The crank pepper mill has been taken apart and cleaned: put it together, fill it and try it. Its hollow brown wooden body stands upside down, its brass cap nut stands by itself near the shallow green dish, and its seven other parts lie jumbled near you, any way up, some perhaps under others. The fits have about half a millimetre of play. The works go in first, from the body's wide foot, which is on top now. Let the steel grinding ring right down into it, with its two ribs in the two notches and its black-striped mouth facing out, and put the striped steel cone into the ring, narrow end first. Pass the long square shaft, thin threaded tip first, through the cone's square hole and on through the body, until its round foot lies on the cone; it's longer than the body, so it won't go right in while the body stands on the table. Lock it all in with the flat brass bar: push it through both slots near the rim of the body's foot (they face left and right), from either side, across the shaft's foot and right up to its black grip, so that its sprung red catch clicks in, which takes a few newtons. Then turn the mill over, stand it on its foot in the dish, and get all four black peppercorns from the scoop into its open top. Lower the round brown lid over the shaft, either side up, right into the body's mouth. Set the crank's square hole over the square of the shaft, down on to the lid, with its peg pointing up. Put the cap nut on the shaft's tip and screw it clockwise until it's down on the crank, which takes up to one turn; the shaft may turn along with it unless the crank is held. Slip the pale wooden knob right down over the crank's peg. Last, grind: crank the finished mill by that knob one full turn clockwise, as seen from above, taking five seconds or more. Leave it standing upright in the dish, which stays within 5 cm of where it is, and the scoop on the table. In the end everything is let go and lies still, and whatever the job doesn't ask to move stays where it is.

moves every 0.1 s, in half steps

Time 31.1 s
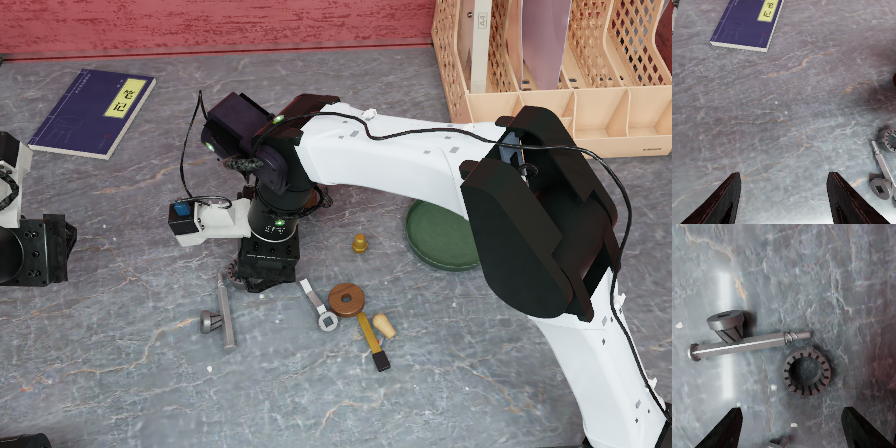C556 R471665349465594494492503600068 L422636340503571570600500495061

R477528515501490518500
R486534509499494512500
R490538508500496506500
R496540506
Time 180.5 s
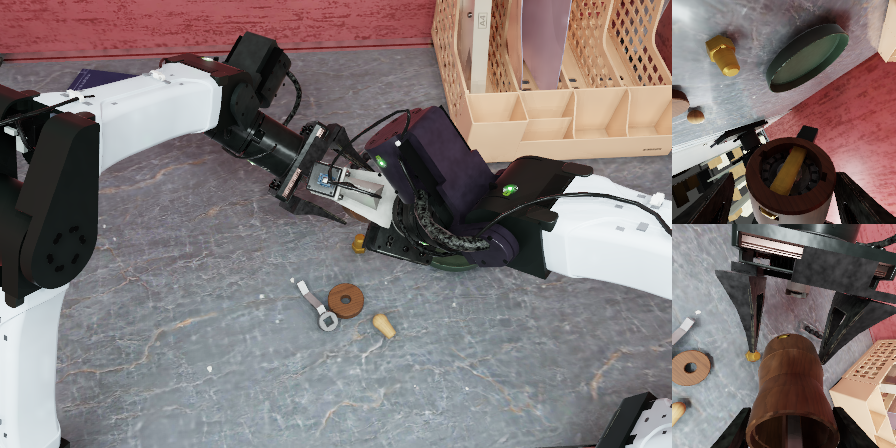C556 R512635353470573562530446579054 L505645365583552479550450571071

R594494511438476461490 L429458511539512522500
R622542540426474448490 L412464494556518537500
R624592546415466442490 L397476483566522547500
R599638517403456441490 L371488472571524554494
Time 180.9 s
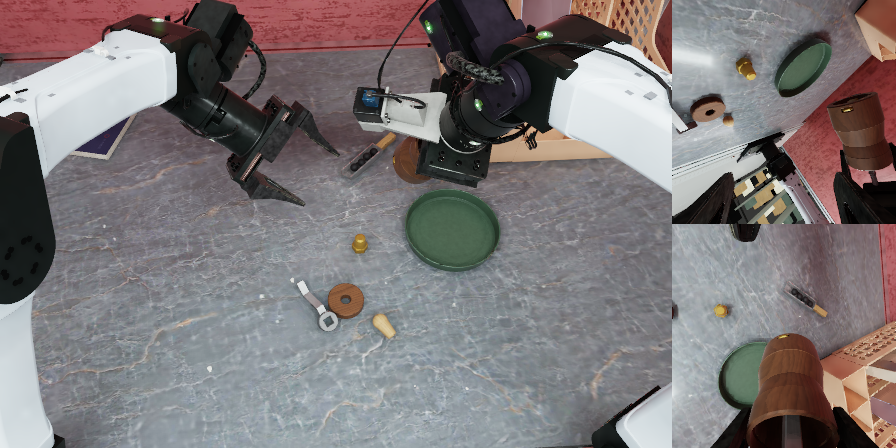C556 R529634371484590540519463591054 L493636364574567490561441553070

R576650492396452447490 L353502467571522558494
R546632460420462464490 L342512464569522559495
R523610439441472479490 L339514468569524559500
R516566427460482490490 L341514470571526558500
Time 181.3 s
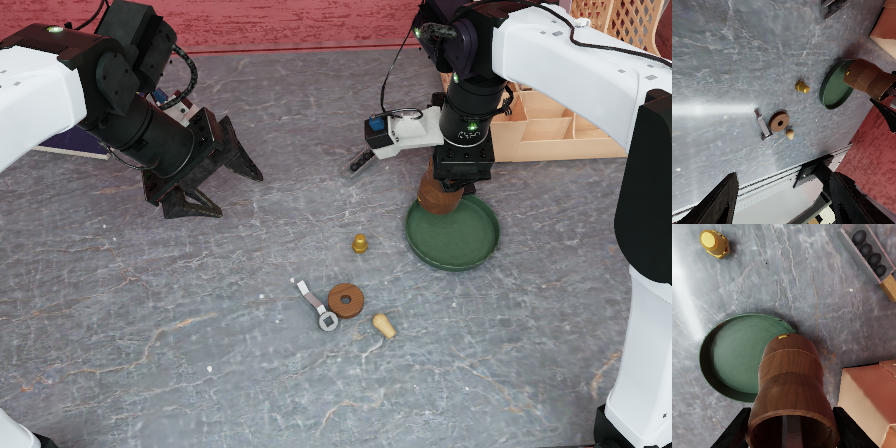C556 R535652376497599512501488599054 L470634354555583509579445528065

R513542433468490494490 L343512472573526560500
R511534440470494495490 L349510477575526560500
R511530442472496495490 L357504483577528560500
R511530444472496495490 L374500494577528560500
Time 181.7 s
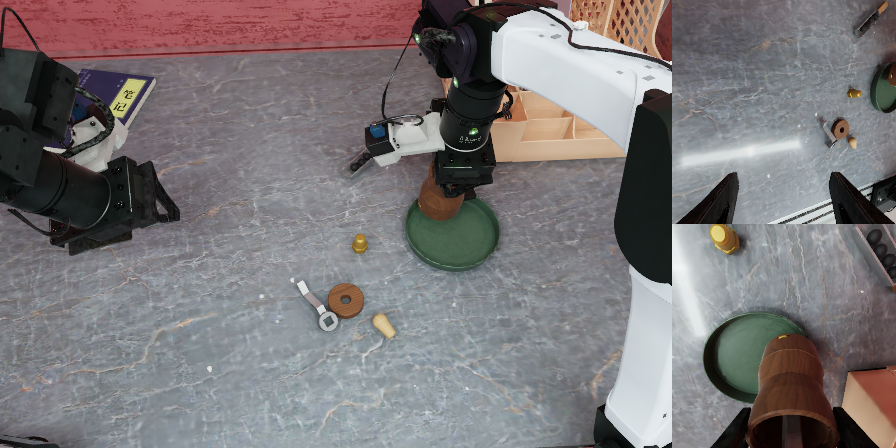C556 R535653375497599510498490599054 L447635344535587535592461504065

R511530444472496495490 L390498501577528562500
R511528446474496495490 L417494512577528562500
R510524454478498495490 L437490521577526562500
R508516468484498495490 L462484532558518547500
